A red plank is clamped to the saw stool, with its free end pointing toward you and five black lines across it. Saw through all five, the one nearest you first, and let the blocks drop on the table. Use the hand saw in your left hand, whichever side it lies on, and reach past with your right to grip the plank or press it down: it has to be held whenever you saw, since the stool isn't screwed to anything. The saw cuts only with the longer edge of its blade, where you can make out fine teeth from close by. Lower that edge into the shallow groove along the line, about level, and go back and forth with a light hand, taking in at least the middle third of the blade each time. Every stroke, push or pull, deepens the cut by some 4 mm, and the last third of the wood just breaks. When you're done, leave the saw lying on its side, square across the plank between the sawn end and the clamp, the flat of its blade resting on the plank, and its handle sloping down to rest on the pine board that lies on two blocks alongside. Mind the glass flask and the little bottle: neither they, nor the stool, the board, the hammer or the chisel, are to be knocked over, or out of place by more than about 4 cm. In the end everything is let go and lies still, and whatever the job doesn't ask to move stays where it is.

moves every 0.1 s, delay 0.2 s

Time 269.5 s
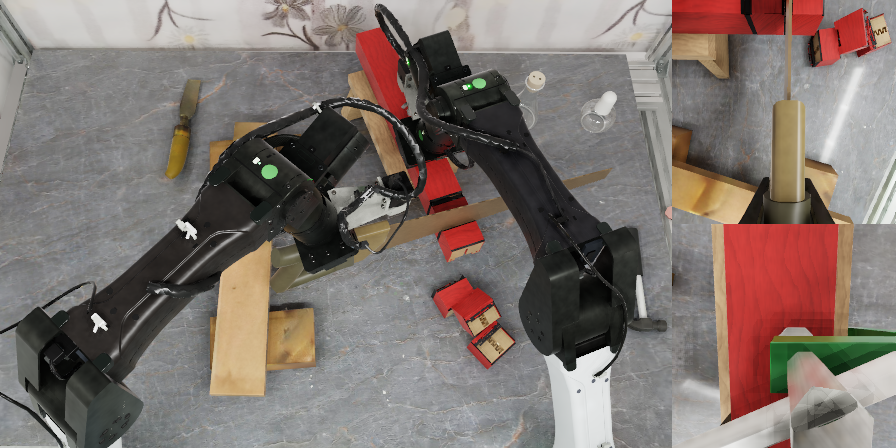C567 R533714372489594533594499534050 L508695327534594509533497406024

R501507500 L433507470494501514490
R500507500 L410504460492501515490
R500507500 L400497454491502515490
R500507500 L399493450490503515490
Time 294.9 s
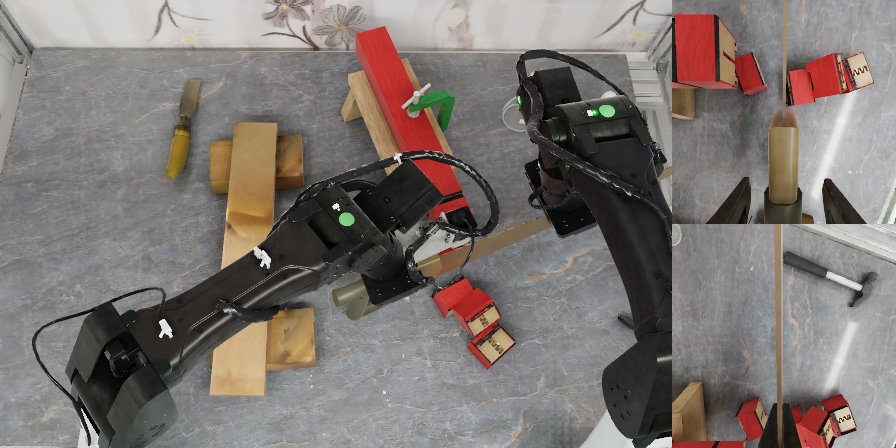C567 R578698338532594509532498405002 L525704320538592511533498405052

L505493507512502468500
L506491507513502467500
L508488508512502468500
L510484508512502471500
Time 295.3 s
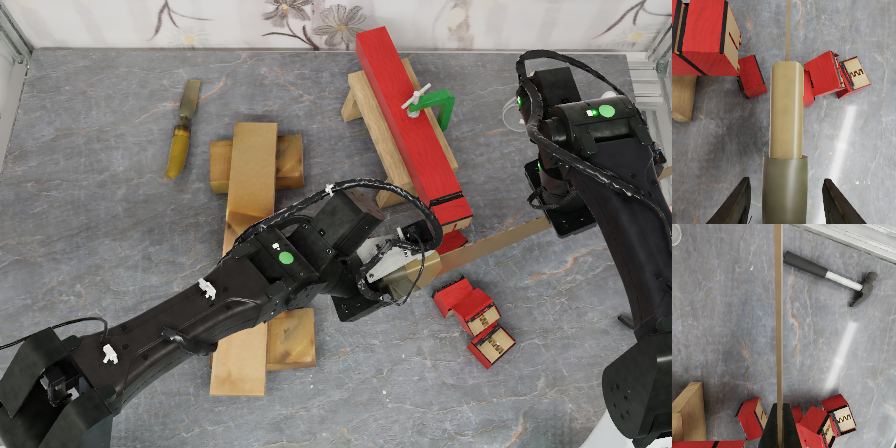C567 R578698338532594509532498405002 L518709318558579517533496406052

L512481508510501475500
L511480507508501480500
L510480506506501485500
L508482506504501489500
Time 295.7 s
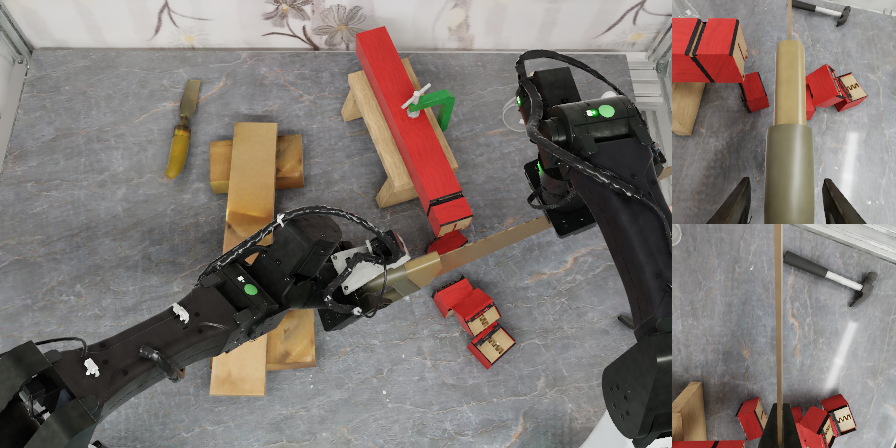C567 R578698338532594509532498405002 L517711318572566522532497405052

L506486504503501492500
L504490502501500494500
L503492501501500496500
L502493500500500496500
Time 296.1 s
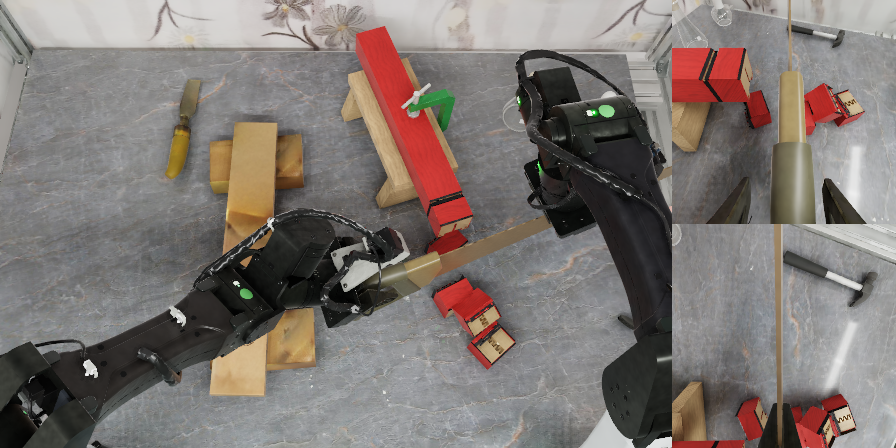C567 R578698338532594509532498405002 L519708319578558524531499405052

L501495500500500497500
L501497500
hold
hold
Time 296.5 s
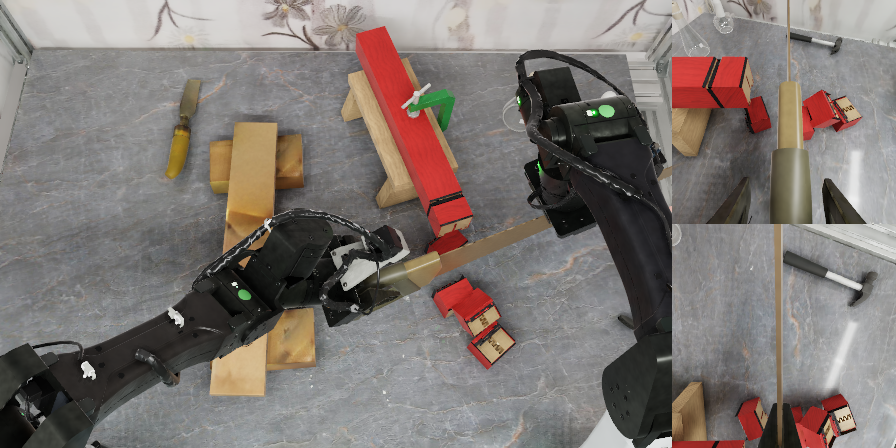C567 R578698338532594509532498405002 L520706319580555525531498405052

hold
hold
hold
L505504502500500500490
L511506503499500500490
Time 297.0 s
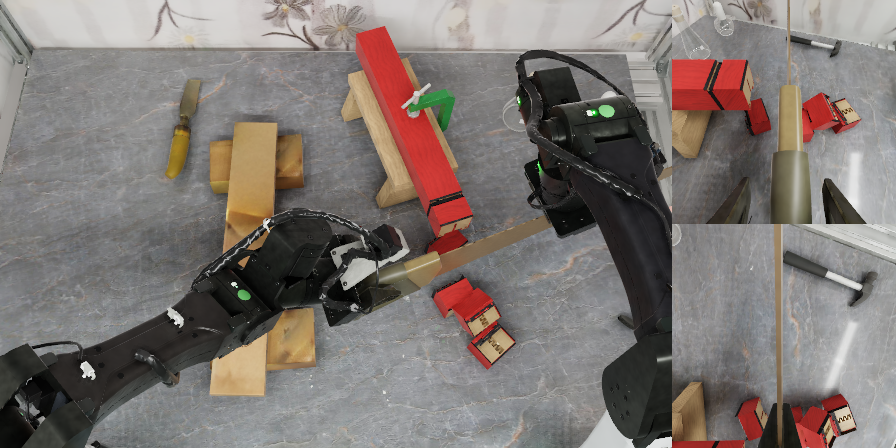C567 R578698338532594509532498405002 L520706319580554525531498405052

L515508504499500500484
L518511505499500501490
L518509505499500500462
L516503505500500500467
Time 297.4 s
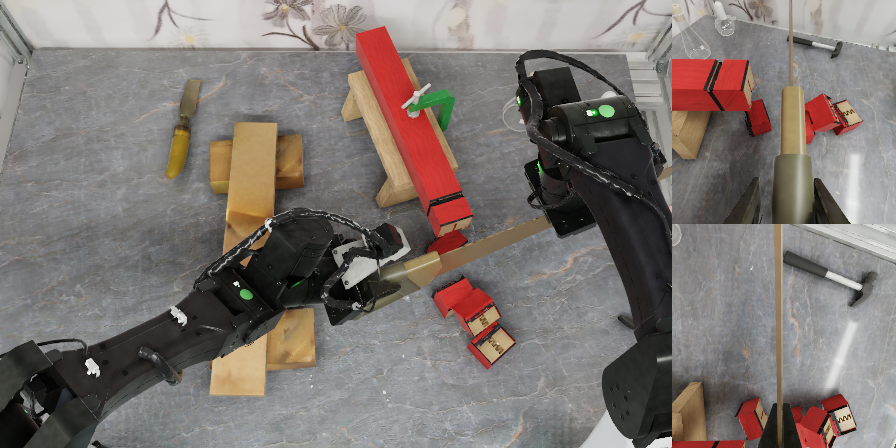C567 R578698338532594509532498405002 L520706320580554525531497405038

L512500506501499500477
L511499506501499500477
R498498499500499501534 L512495507502499499477
R497497499500499501535 L514491507503499497490
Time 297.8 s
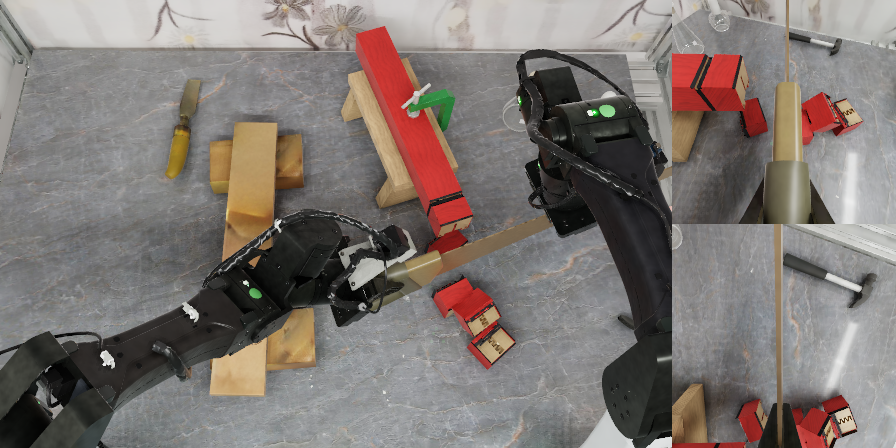C567 R579698338533594509532498405002 L522709320580555523530496405024

R496488500505497501540 L515481509505500495490
R498482500509496500527 L518463512509501492490
R493464501519490502528 L517451514511501491490
R488451501526485504516 L515442515512502491490
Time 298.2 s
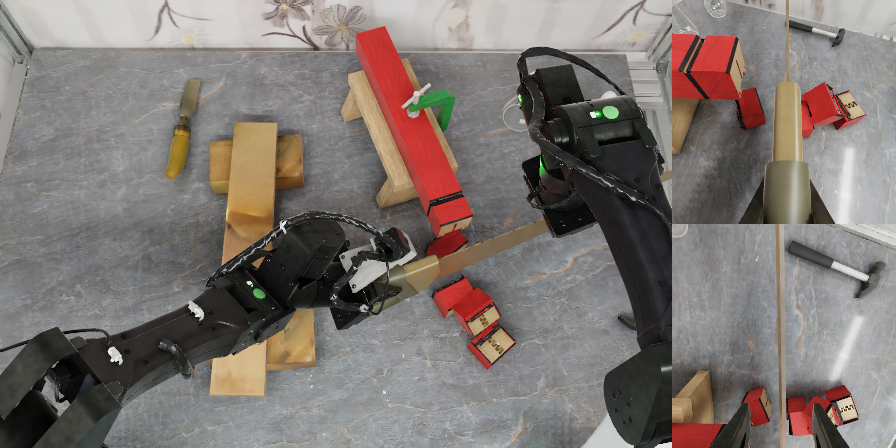C567 R575696337527596512533503406050 L522712319578558522531493405024

R478456521523473501510 L511438514512501493490
R470467543518464496505 L508437512512502494490
R462489562510456489500 L503441511511501497490
R458505569505452485500 L500447511510501499490
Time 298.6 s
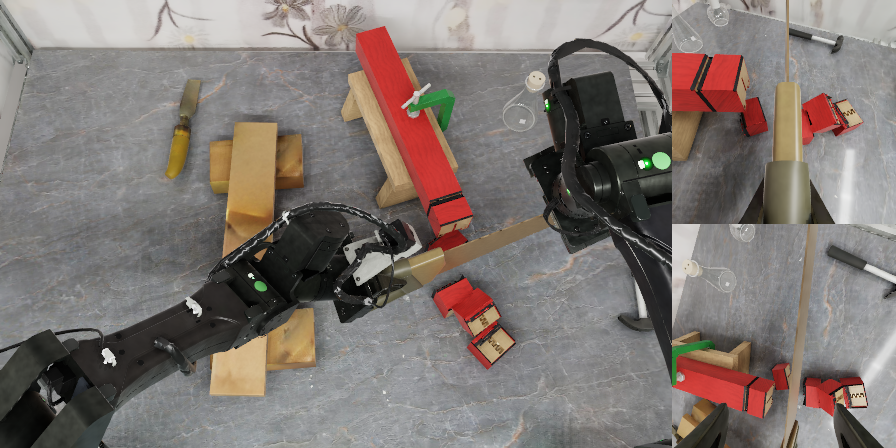C567 R569678336515591540547529417074 L523707320579558522531494405024

R458519564501450481500 L496454510508500501490
R459525558500450480500 L494458509507500502490
R460535548498450479500 L494460508506500502490
R461544543497449479500 L495458508507500502490
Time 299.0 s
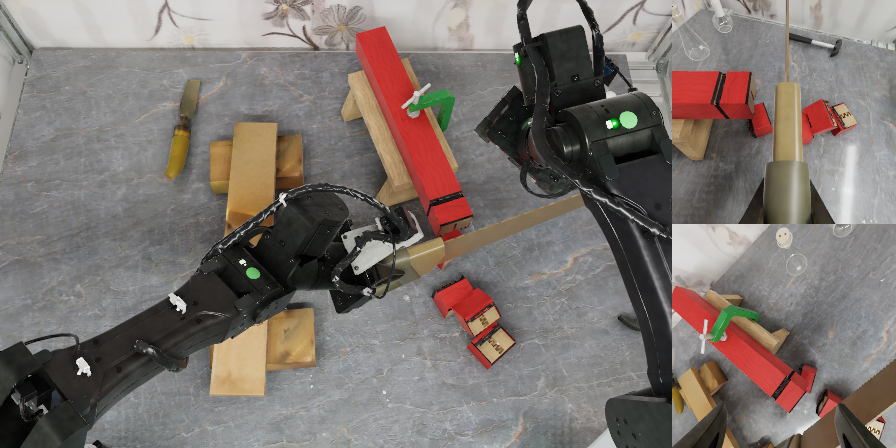C567 R556675352501587549581528449075 L521700321576561522530496405024

R464552535495451480500 L497459508508500500490
R467557530494454481500 L498460508508500499490
R474554523494460484500 L500462508508500498490
R479551517494465486500 L502463509509500497490
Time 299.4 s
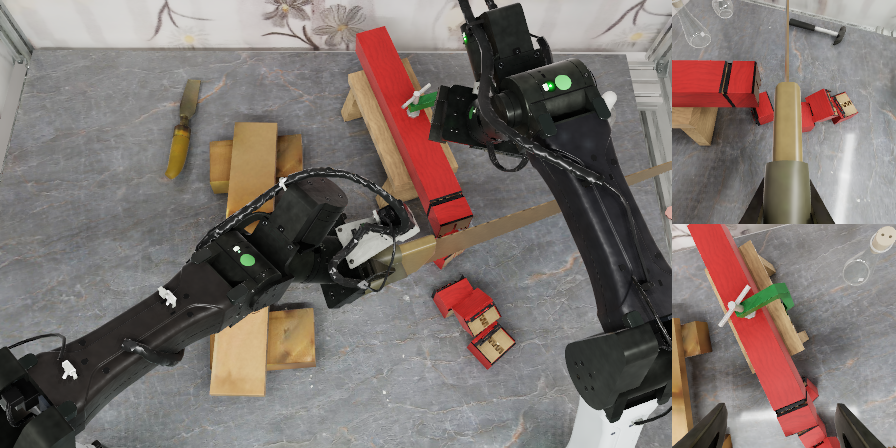C567 R542685362491590543599513493075 L518698321571567521531496405024

R488542512495474488500 L504464509509500496490
R493536510497481490500 L506465509510501495490
R498528509498488492500 L507464510510501494490
R501524509498493494500 L508463511510501493490
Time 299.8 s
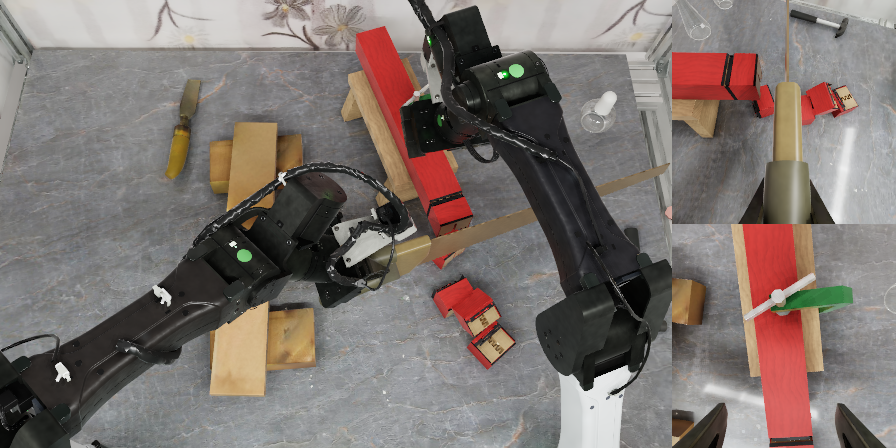C567 R535695365487593535597504525075 L516697321569570520532496405024

R503523509498497495500 L509463511510501493490
R504523509498498495500 L508466510510500493490
R504523509498499495500 L505476506507500495490
R504523509498499495500 L503488504504500497490
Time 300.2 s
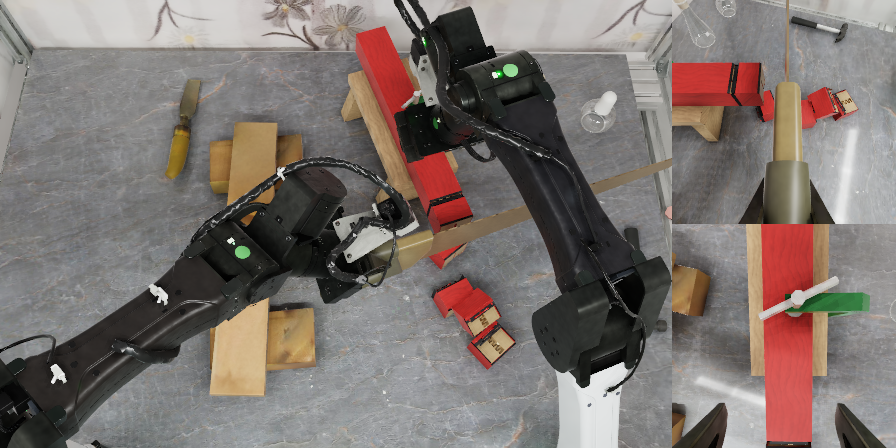C567 R534696365486593534595503532075 L517695321569569521531498405024

R504521508498500496500 L503498502
R504512507500500497500 L502503502
R504503506 L502504501
R503498504 L502504501
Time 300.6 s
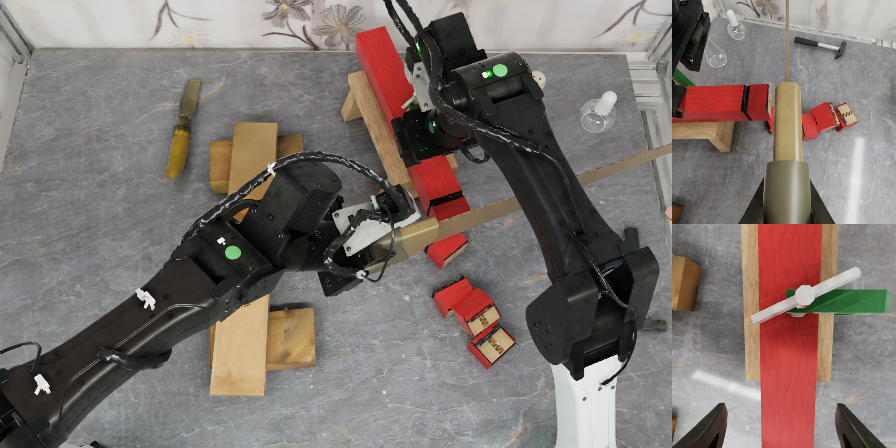C567 R534701366488595530594501534075 L518687323573564526531503405024

R502499502 L501504501
L501504500
L501505500
L501505500
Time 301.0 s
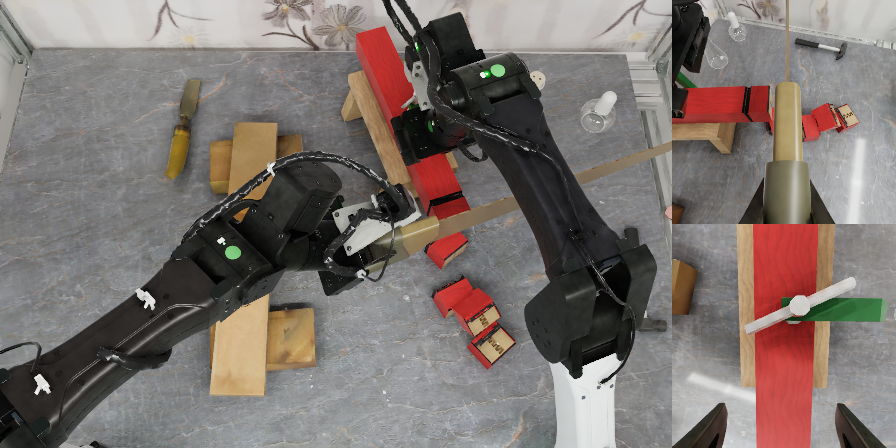C567 R534702368489594532594500534075 L518687323573563526531503405024

R501500498 L501505500
L501505500
R500498499 L500504500
R500497499 L500503500
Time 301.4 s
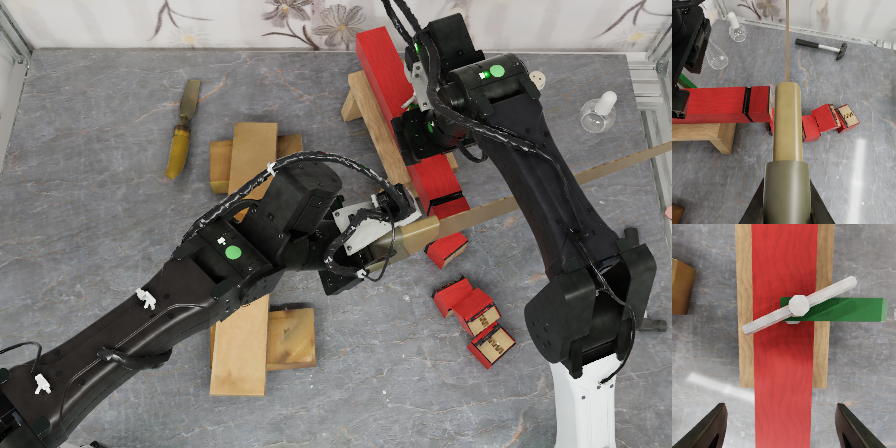C567 R534702367489594532594499534075 L518687323573563526531503405024

R500497499
R500498499
R500498499
R498502505502501501500 L494505498497501503490
R496507511504501502500 L489509496494502507490
R494518516504501502500 L482509499491503511490
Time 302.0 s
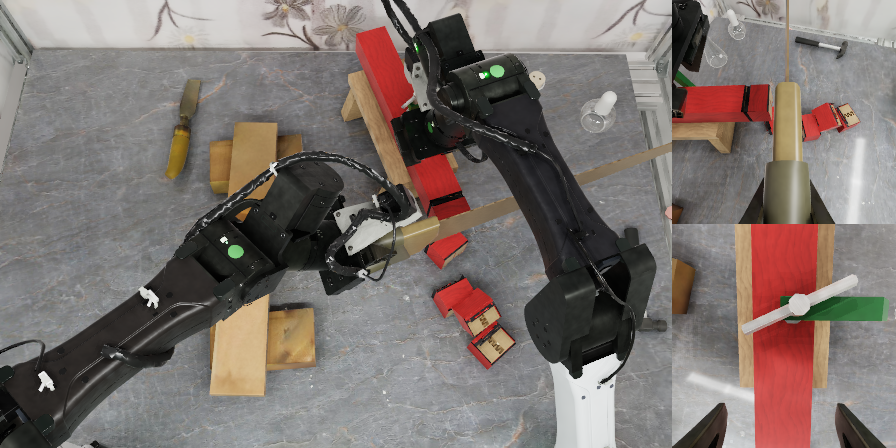C567 R534702367489594531594499534075 L518688323572564526531503405024

R492526520505500502500 L476508501488504514490
R493529517503500501494 L475504504487504514490
R495532514501500500494 L475503503487504514490
R497529509499501500489 L477505501487504513490
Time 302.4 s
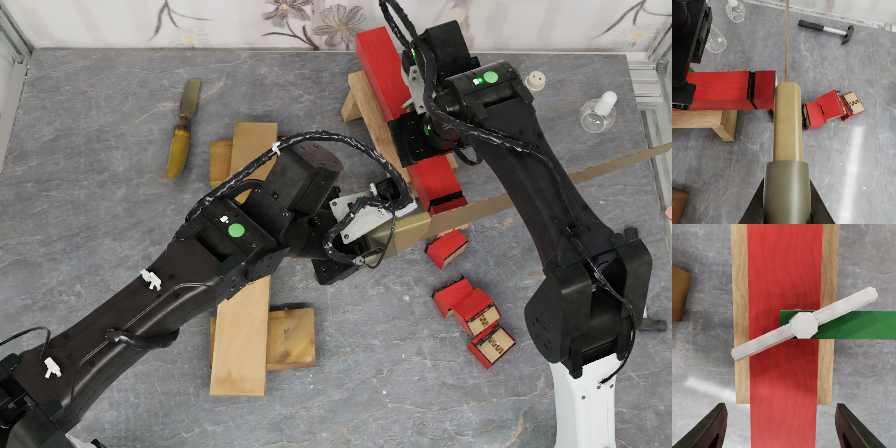C567 R533706370489594533594499534075 L515689326567570523531501405024

R498527506497501499492 L478506499488504513490
R499522503497501499460 L481507498488503513490
R500517502497500499460 L483507497488503512490
R499514502498500500460 L486506499491502510490
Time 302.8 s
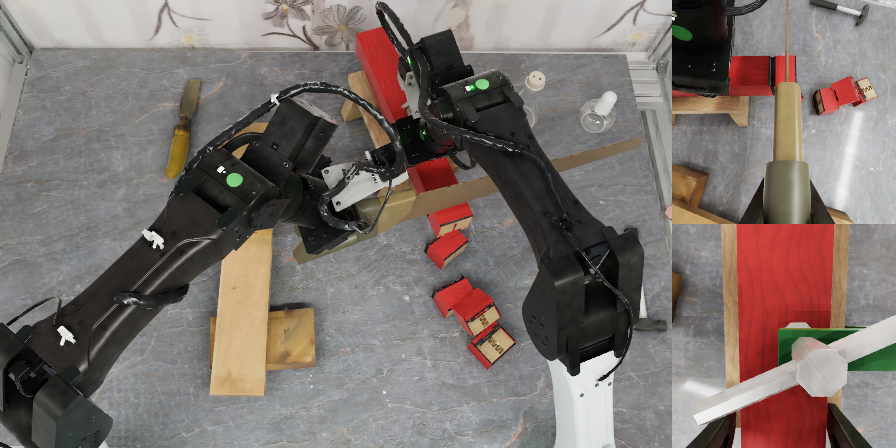C567 R533712372489593534594499534056 L510687333559579518531499405024

R499514501498500500460 L487505501494501509490
R498514501498500500460 L491503503497500506490
R499514501 L495499506500499503490
R498514501 L495501502
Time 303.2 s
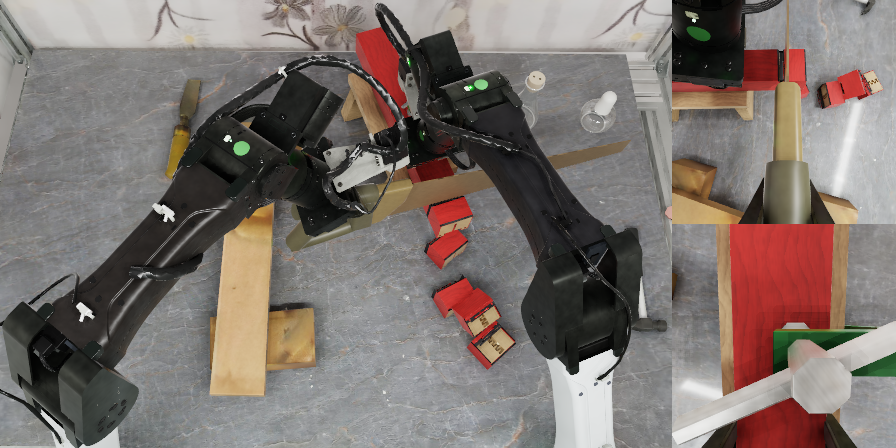C567 R533713372489594534594499534050 L509686337554583516530498405024

R498514501 L494503499498500502490
R499513501 L494504498497500502490
R499513501 L494504497497500502490
R499513501 L495504497497500502490
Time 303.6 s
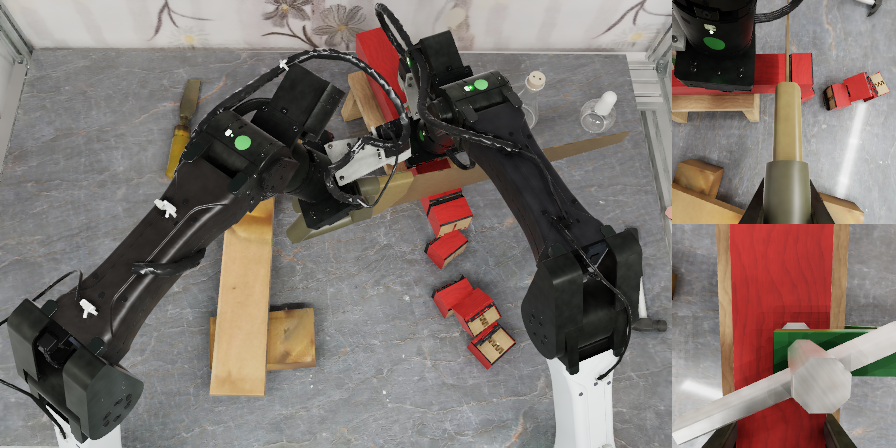C567 R533713372489594534594499534050 L510685339554582518531500405024

R499513501 L495504496497500502490
R499513501 L495504496497500502490
R499513502 L495504496497501502490
R499513502 L497503496
R499513502 L499501497
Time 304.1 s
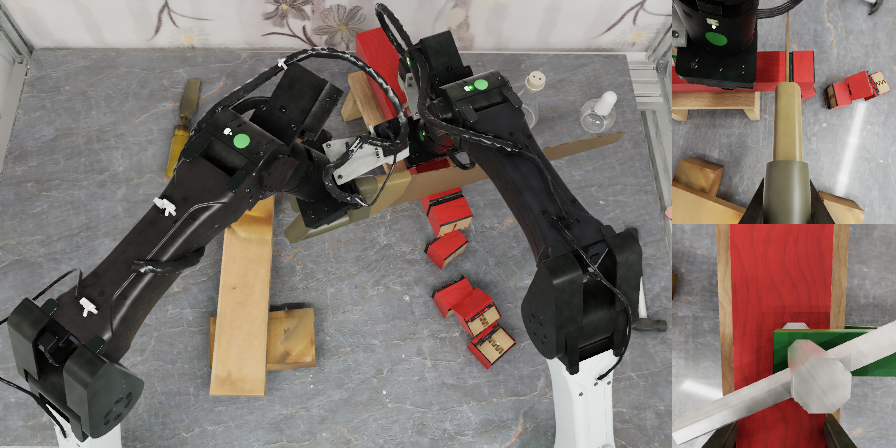C567 R533713372489594534594499534050 L509686339553583517531500405024

R499513502 L500500497
R499513501 L501499498
R499513501
R499513502
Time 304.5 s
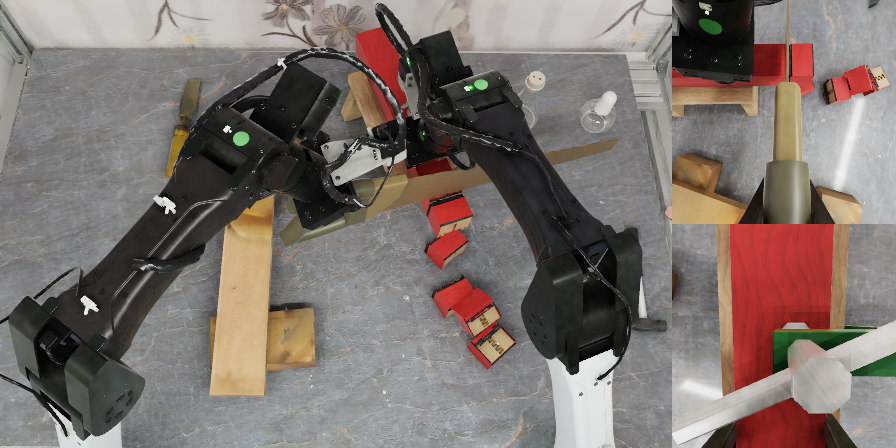C567 R533713372489594534594499534050 L508686339552584516531499405024

R499513501
R499513502
R499513502
R499513502
R499513501
R499513502 L508500505504499494490
R499513502 L514500511508497489490
R499513502 L508510505505498493490
R499513501 L497513495501499498490
R499513502 L475511482497500504490
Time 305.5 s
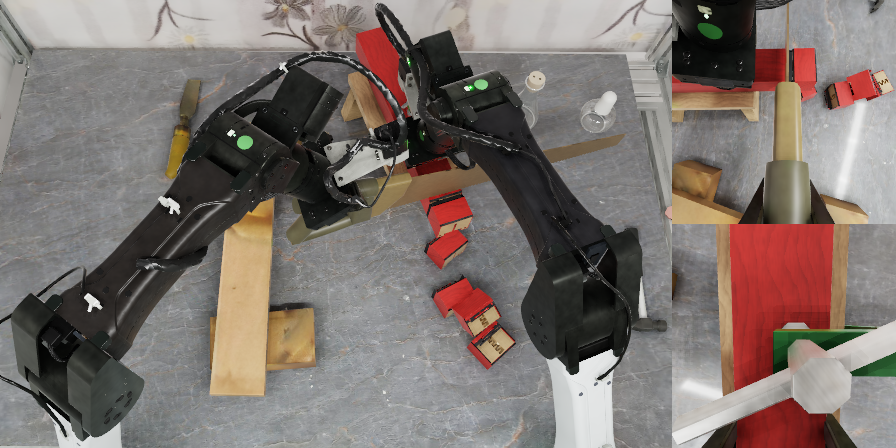C567 R533713372489594534594499534050 L510689340555582517531499405024

R499513502 L456515471493501509490
R499513501 L434513458490502512490
R499513502 L417511452489503513490
R499513502 L410505449489503512490
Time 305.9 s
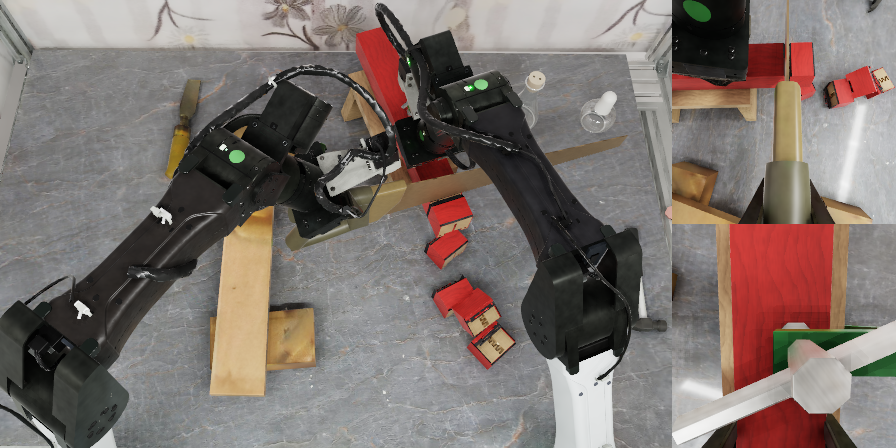C567 R533713372489594534594499534050 L506691337556581517530499405024

R499513501 L411502445488504510490
R499513502 L429501455491502507490
R499513501 L446500465493501504490
R499513502 L495502495499496500490
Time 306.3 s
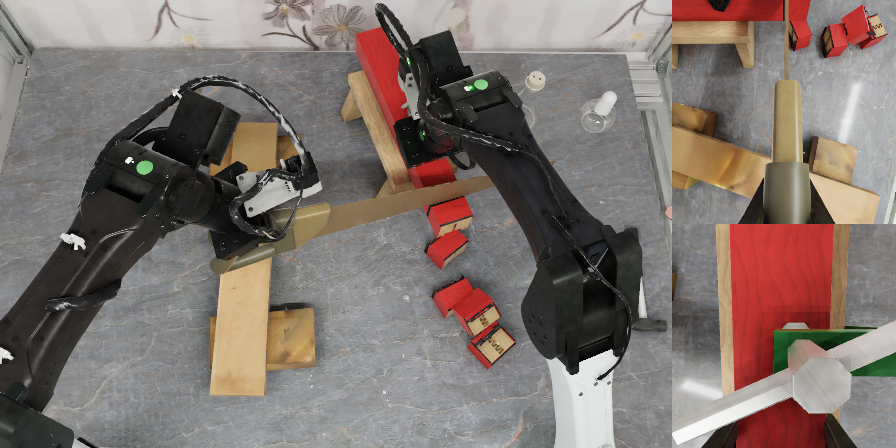C567 R533713372489594534594499534050 L483690330550585513531497405024

R499513502 L535503521503492496490
R499513502 L571509535504491495490
R499513502 L590514544504492496490
R499513502 L580518537502494500490
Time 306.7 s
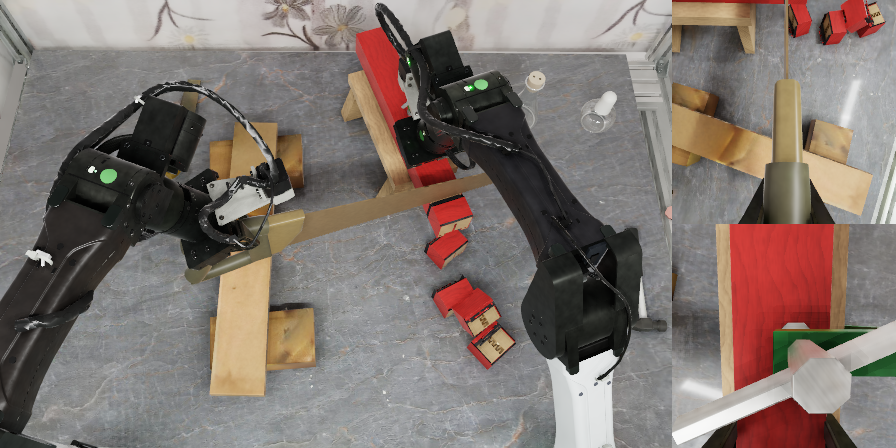C567 R533713372489594534594499534050 L475688326549586514533496406024

R499513501 L562519526501496503490
R499513501 L512516503498498508490
R499513502 L472517484494500512490
R499513502 L439514468492502513490
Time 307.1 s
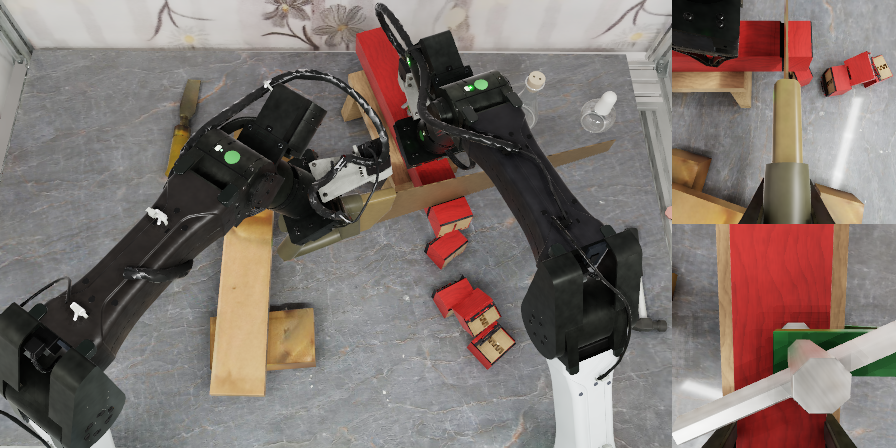C567 R533713372489594534594499534050 L505693336553584514531496405024

R499513502 L417512456490503514490
R499513501 L406505448489503514490
R499513502 L408501444488504513490
R499513502 L430497457492503507490
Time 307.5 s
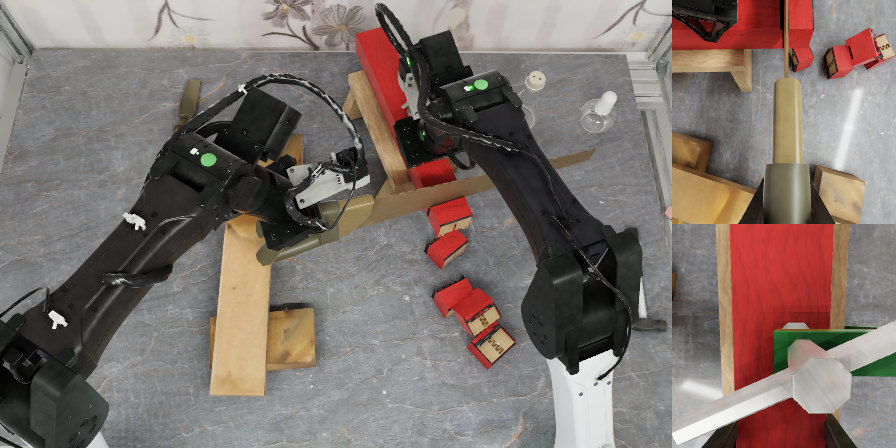C567 R533713372489594534594499534050 L493693333549586513531496405024

R499513502 L451495469495501502490
R499513501 L498498497500496497490
R499513501 L536501521504492494490
R499513502 L572508535505491494490
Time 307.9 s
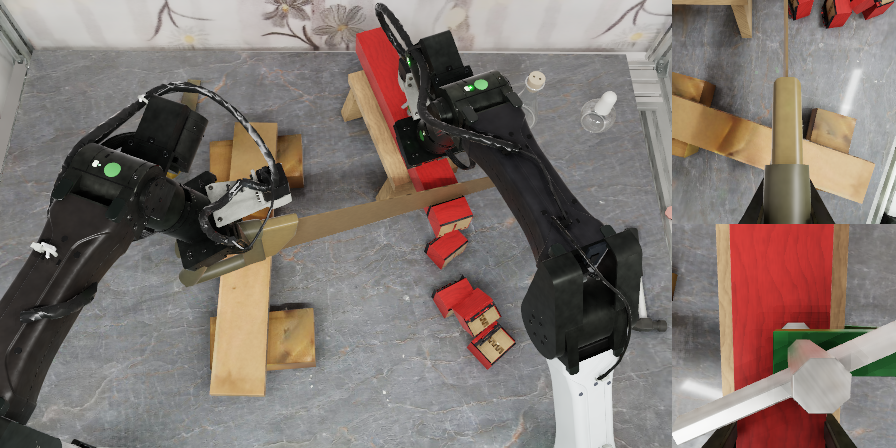C567 R533713372489594534594499534050 L472690326544589511532496405024

R499513502 L591514544505492495490
R499513502 L581519537503494499490
R499513501 L562521525500496503490
R499513502 L512516503498498507490
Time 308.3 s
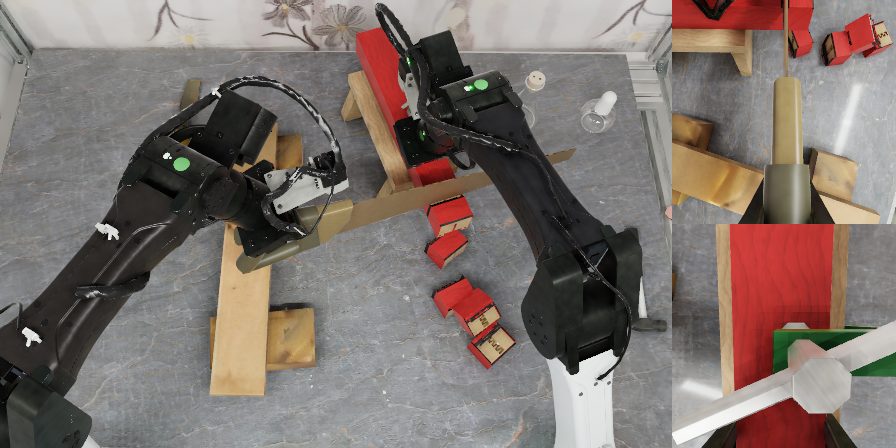C567 R533713372489594534594499534050 L490692331548587513533496406024

R499513502 L472515484494501512490
R499513501 L437511468492502514490
R499513502 L416508457490503515490
R499513502 L406502449489503514490
